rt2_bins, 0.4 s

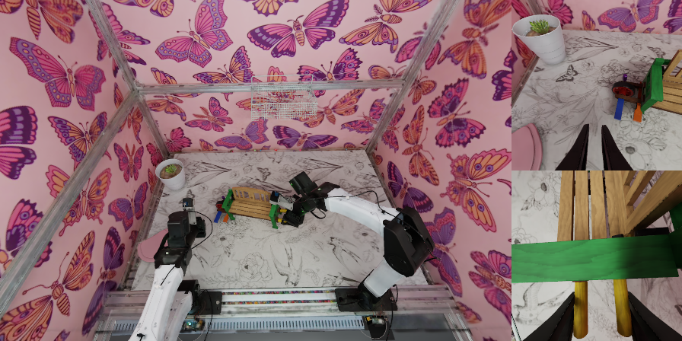R 283 -45 103, 13 43 -89, 93 -35 -4, 60. L 267 306 132, 81 0 -58, 1 -100 1, 19. Camera -125 71 887, 64 0 -77, -2 -100 -2

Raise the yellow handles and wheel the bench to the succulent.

0 123 159 128 128 128 113 96 128 128 128 128 128 128 204
